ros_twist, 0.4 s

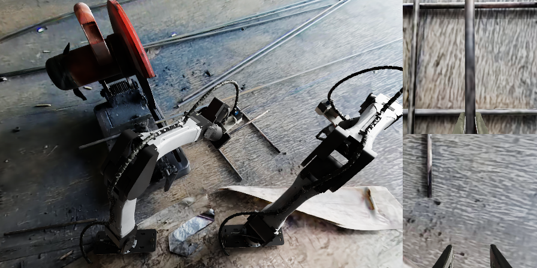R 308 -491 128, 36 24 -90, 53 -85 -2, 38. L 341 -140 75, 27 -44 -85, -85 -52 0, 11. Camera -101 -32 842, 52 -3 -86, -5 -100 0

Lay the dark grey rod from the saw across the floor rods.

right_twist: {linear: {x: 0.000, y: 0.000, z: 0.000}, angular: {x: 0.00, y: 0.00, z: 0.00}}
right_gripper: {position: 0.038}
left_twist: {linear: {x: -0.006, y: 0.001, z: -0.073}, angular: {x: 0.00, y: 0.00, z: 0.00}}
left_gripper: {position: 0.000}
